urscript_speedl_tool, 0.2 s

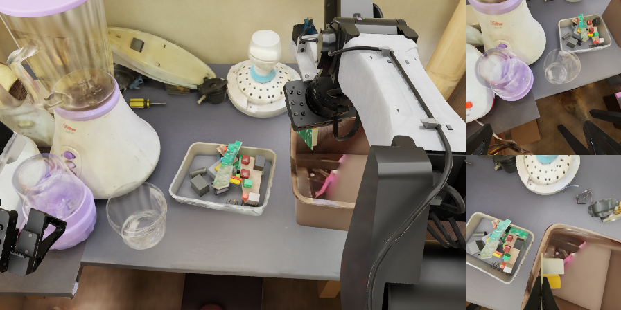R 116 484 460, -12 89 45, 97 1 24, 2. L -254 450 259, 23 76 60, 94 -2 -33, 94. Camera 665, 0 78 62, 100 0 0

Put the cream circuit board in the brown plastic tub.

speedl(in_tool([-0.084, 0.042, 0.109, 0.02, -0.12, 0.01]), a=5) # right
rq_move(255) # right
speedl(in_tool([0.000, 0.000, 0.000, 0.00, 0.00, 0.00]), a=5) # left
rq_move(0) # left
